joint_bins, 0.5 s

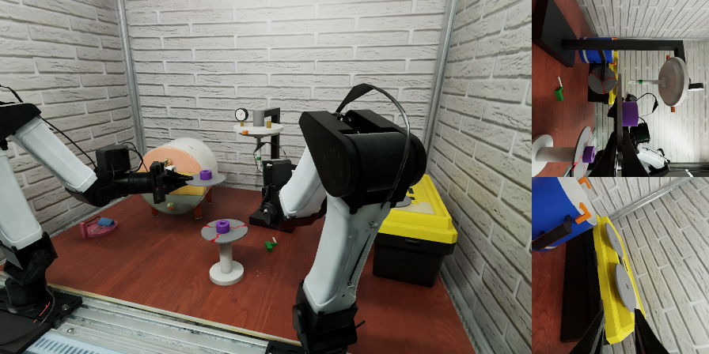R joints 32 75 25 37 76 -52, 314 -301 197, 71 -70 -6, -25 -34 91, 28. L joints -14 82 24 58 49 -90, 307 92 202, 44 -90 -1, 1 0 100, 4. Camera -350 -300 462, 92 24 -32, 25 -97 0

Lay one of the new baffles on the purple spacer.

116 140 128 170 137 62 79 128 128 128 128 128 128 0
